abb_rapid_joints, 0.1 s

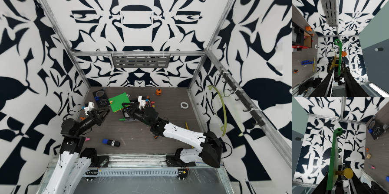R joints 57 75 53 25 0 82, 239 72 358, 54 84 4, 14 -4 -99, 30. L joints -4 28 32 5 46 -92, 208 168 361, 64 -76 11, -13 4 99, 27. Camera -129 -46 891, 63 -2 -77, -1 -100 1
T_ROB_R: MoveAbsJ [57.4,74.6,52.9,24.8,-0.2,82.2], vmax, fine, tool0;
T_ROB_R: g_MoveTo 30.0;
T_ROB_L: MoveAbsJ [-3.7,28.4,32.3,5.0,45.7,-92.5], vmax, fine, tool0;
T_ROB_L: g_MoveTo 26.8;

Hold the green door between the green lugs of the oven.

T_ROB_R: g_MoveTo 0.0;
T_ROB_L: MoveAbsJ [-6.1,30.0,32.9,5.7,42.1,-90.1], vmax, fine, tool0;
T_ROB_L: g_MoveTo 27.6;
